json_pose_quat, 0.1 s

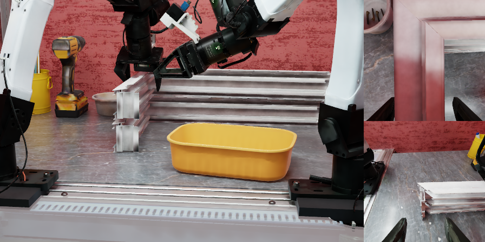R 237 41 182, 7 91 -41, 100 -7 1, 45. L 423 116 117, 42 0 -91, -5 -100 -3, 67. Camera -870 -114 351, 96 10 -24, 10 -99 0
{"right": {"position": [0.237, 0.041, 0.182], "rotation": [0.369, -0.610, -0.575, -0.401], "gripper": 0.045}, "left": {"position": [0.423, 0.116, 0.117], "rotation": [0.007, -0.976, 0.027, -0.216], "gripper": 0.067}}

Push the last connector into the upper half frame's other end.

{"left": {"position": [0.425, 0.118, 0.144], "rotation": [0.005, -0.973, 0.022, -0.231], "gripper": 0.068}}
